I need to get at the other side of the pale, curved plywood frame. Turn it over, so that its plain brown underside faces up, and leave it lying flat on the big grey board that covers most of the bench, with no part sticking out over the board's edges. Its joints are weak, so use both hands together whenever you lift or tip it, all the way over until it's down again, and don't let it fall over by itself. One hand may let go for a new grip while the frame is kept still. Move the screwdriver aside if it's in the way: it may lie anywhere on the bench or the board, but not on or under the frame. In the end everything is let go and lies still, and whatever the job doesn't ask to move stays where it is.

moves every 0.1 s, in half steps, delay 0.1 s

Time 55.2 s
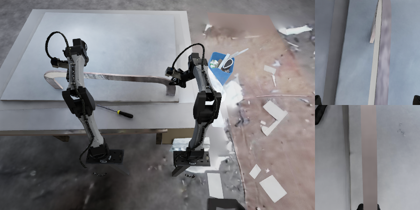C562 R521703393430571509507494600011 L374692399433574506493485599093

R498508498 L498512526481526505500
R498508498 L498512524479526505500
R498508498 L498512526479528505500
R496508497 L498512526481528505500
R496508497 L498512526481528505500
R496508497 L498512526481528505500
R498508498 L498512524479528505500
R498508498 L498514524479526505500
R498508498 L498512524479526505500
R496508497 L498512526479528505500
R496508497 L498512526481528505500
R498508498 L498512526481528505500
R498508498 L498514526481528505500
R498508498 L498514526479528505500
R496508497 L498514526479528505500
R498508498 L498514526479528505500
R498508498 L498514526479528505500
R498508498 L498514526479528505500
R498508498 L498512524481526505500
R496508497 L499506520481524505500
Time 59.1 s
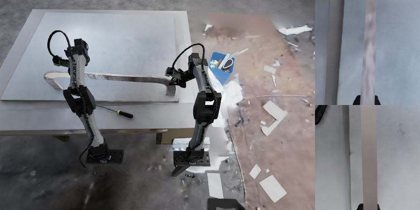C562 R520703393430571509507494600011 L374694401432573507501492600012

R496412499532498501490 L497402481528508500490
R495396519546498501490 L499388490542508500490
R494390540559496501490 L498384502555508500490
R493410562563496499490 L497412520561508501490
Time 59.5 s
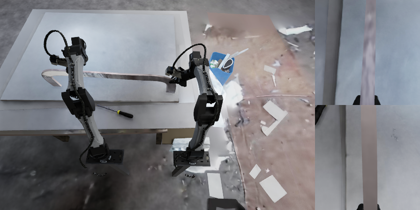C562 R520697394430570516506483598011 L374687400432572513500482598012

R493434576565496499490 L496442540563508501490
R494456584565498499490 L496468552564508501490
R493466588567498500490 L497478562568508502490
R491476588571498500490 L495486560570506502490
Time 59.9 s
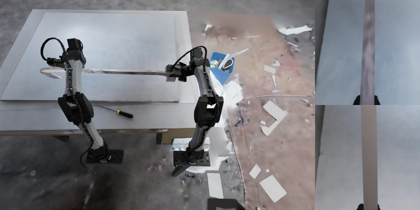C562 R520694403431565531503460592011 L374687402433568528498460592011

R491474590574498503490 L495482560576506505490
R489486575570498504490 L495490550572506507490
R490490565566498504490 L494494542568506506490
R490478551556498504490 L494474538557506508490
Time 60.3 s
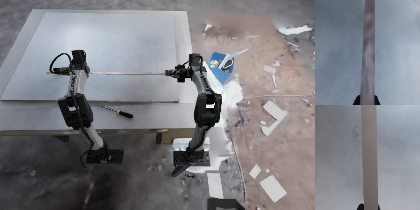C562 R521704412431559543500441581011 L374700406433562541496442581011

R490472543546500505490 L495464534547506509490
R491476535538500506490 L495468532537508508490
R490488527528500504490 L495478523529506508490
R491496523523500505490 L495486519523506507490
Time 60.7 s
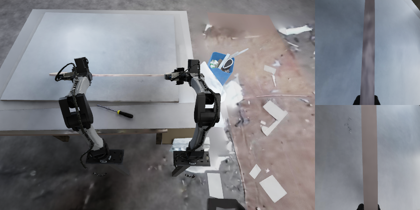C562 R520709415431553550500431572011 L374706408433556548495432573011

R491502521520500503490 L495494518521506507490
R491512517516500502490 L496504516517506507490
R493522509517500496490 L497518508518508501505
R494530501516502490490 L498530502517510494500
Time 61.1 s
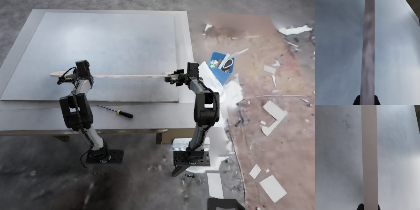C562 R520713416431549553500426568011 L374709409432552551496427568011

R495542493516504484504 L499546494518512488507
R498552488515508478500 L500560488519514483500
R502560486517512470506 L504570484518518474509
R509564483515516466500 L511578483515522470500
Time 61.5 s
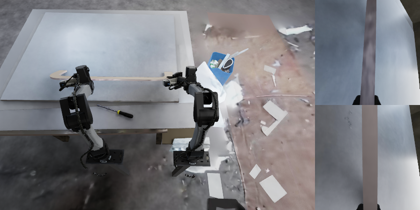C562 R518718415431545557498420560011 L372713407432548556494420560013

R512570486513520464508 L516582486513526468514
R520576489511524463500 L522586487509530469496
R523572495509526467508 L525580492506532475500
R524562502506528473500 L524566500506532485494
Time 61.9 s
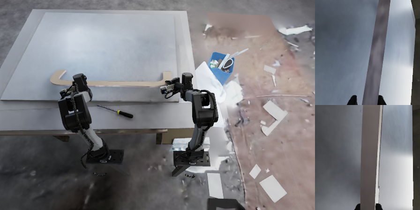C562 R517724412438545564490414550015 L371723403440550563483416551021

R527568498500528474508 L524570500503532482500
R531574496496528475500 L529578496499532480500
R533576499493528477514 L533580497495532479500
R536578499493528479500 L535582495491532480514
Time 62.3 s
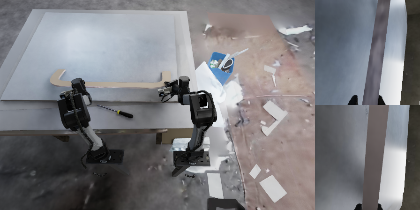C562 R516727411444544570487411544017 L370726403443544569484411543020

R536570499491524480495 L537574493488530482500
R532548505496522485490 L535558497492530489496
R522510517508518489495 L520506513506528501490
R520514513505518493495 L515506510505526507495
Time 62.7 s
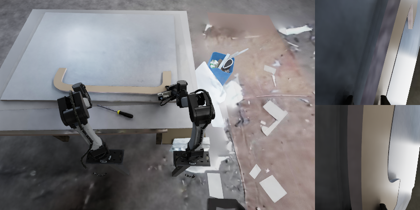C562 R518737409452551571482415549023 L373738401454554570474416548027

R520518513505518493500 L513510508503524507500
R523522511503520492509 L513514506503524507500
R523526511503520492500 L514518504501524506500
R523526507501520494500 L514518502499524508500
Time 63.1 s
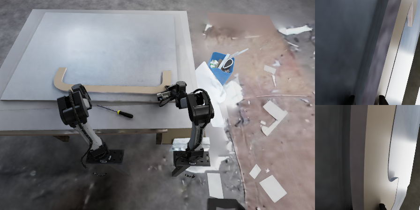C562 R518737410455549574481413546022 L373738402456552573474415545025

R523526505497518495514 L516516500497522508500
R523526505495516495500 L516518498495522507500
R524530502491516495494 L516518498493520509500
R525538498489516494487 L516518498493520509500
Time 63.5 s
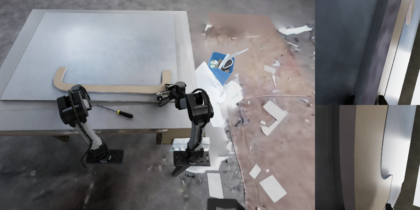C562 R518736411456546577482411542032 L373738403457550575474414543024

R524534500489514494492 L514516498491520509500
R522526501493514495500 L515518496491520509500
R522526501493514495500 L517518496491520509500
R522526501493514495500 L517518496491520509500
R522526501493514495500 L515518496491520509500
R522526501493514495500 L517516496491520509500
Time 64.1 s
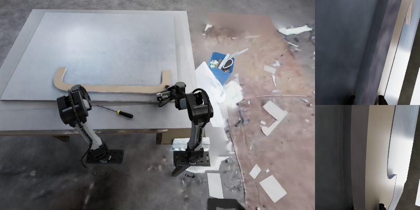C562 R518737411456547577482412544021 L373738403458550576474413543024

R520526501493512495500 L517516496491520509500
R520526501493512495500 L517518496491520509500
R520526501493512495500 L515518496491520509500
R520526501493512495500 L517518496491520509500
R520526501493512495500 L517518496491520509500
R520526501493512495500 L517518496491520509500
R520526501492512497500 L517518496491520509500
R520526501493512495500 L515518496491520509500
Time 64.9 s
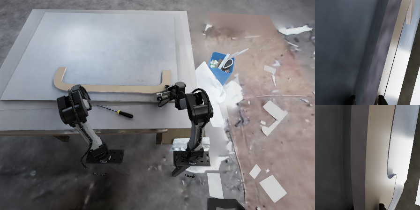C562 R518737411457547577482412544021 L373738403458550576474413543024

R520526501493512495500 L515518496491518509500
R520526499493512495500 L514516498491516509500
R520526499493512495500 L514516498491514509500
R520526499493512495500 L515516496491514509500
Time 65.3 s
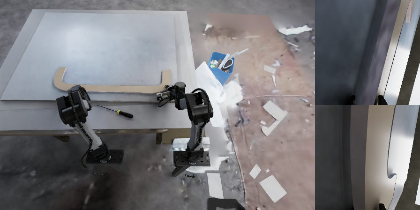C562 R518737411457547577482412544021 L373738403459549577474413542024

R517512507477512489525 L510506503475514502523
R514500514464510483525 L507496509460514494523
R515500510447510474528 L509498507445514488528
R517510494438506471515 L513508494436512482515
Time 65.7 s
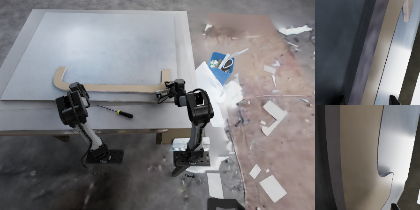C562 R518734415460552575481415548048 L372736405461554575472416547048

R522512471438504469516 L520512473434512482516
R528514458438502469509 L526514459434512480509
R534506434455500477505 L538506437451512489505
R539498417470498485500 L546498420466512495500
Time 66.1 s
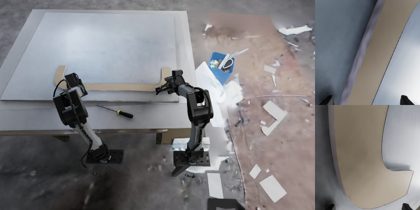C562 R520734415469574560473433569067 L372735405470575559463434566067

R542456409483498491500 L550460410480512501500
R542418405489498494500 L550420408485512504500
R536380433 L536380435493512507500
R527352457 L525356457497512510500
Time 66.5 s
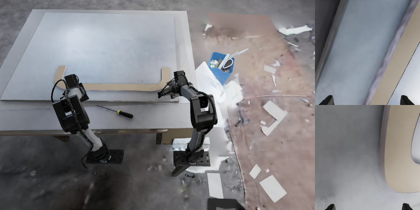C562 R524730401473583550469444577067 L379731392474582550460443572067

R513384480506498501500 L516394476497512510500
R507420493508498501500 L510434489497512510500
R505456497506498501500 L508472489495512507500
R504466501506498501500 L505480493497512510500
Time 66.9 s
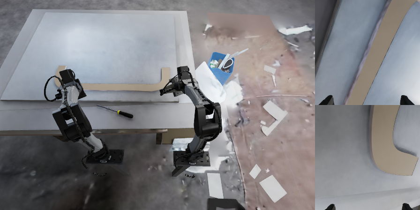C562 R526718397474583549469445577067 L381718389474582550461443572067

R503462507510498501500 L502474500501512510500
R502460510512498502500 L502472502502512512500
R502458512514498502500 L499472504502512512500
R502458514514498502500 L499470504502512512500
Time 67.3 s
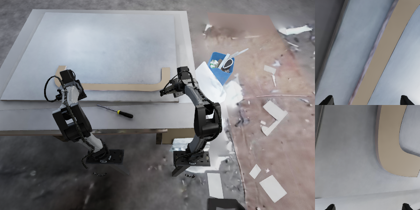C562 R527719396474585547468447579067 L381719388475584548460445574067

R502458514514498504500 L499470504502512512500
R502458514514498504500 L499470504502512512500
R502458514514498504500 L499470506502512512500
R500458514514498504500 L499470506504512513500
R500456514514498504500 L499470506504512513500
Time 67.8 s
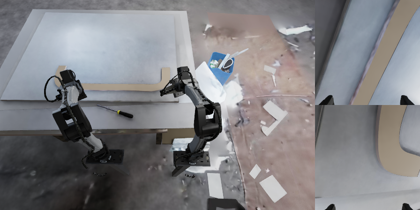C562 R527719396474585547469447579067 L381719388475584548460446574067

R498458514514498504500 L499470506504512513500
R498458514514498504500 L497470506504512513500
R498458514514498504500 L497470506504510511500
R498458514514498504500 L499468506504510511500
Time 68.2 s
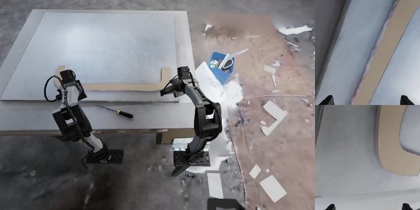C562 R527719396474585547469447579067 L382719388475584548461446574067

R498458514514498504500 L499470506504510511500
R498458514514498504500 L499470506504510511500
R496460512512498504500 L497468508504510511500
R496470512510498503500 L497470506504510511500
R497484508506498501500 L497468506504510511500
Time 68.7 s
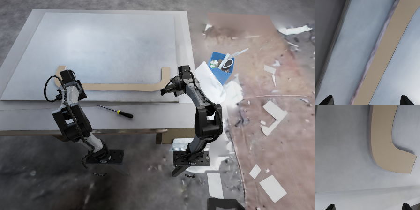C562 R527715397473582550469444576067 L382719388475584548461446574067

R497496504 L497468508504510511500
L497468508504510511500
L497468508504510511500
L497468508504510511500
L497468508504510511500
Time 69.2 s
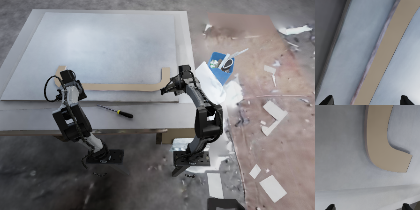C562 R527714397473582551468443576067 L382719388475584548461446575067

L497470508504510511500
L499478504505508509500
L500488502503504507500
hold
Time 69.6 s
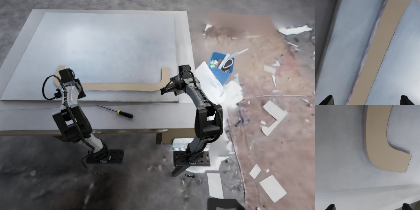C562 R527714398473582551468442575067 L381716388474582550465443575067

hold
hold
hold
hold
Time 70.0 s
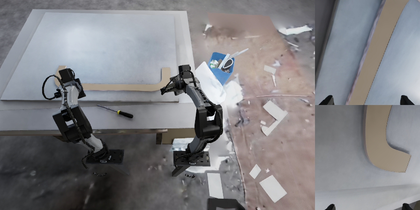C562 R527714398473581551468442575067 L381715389474582551466443575067

done
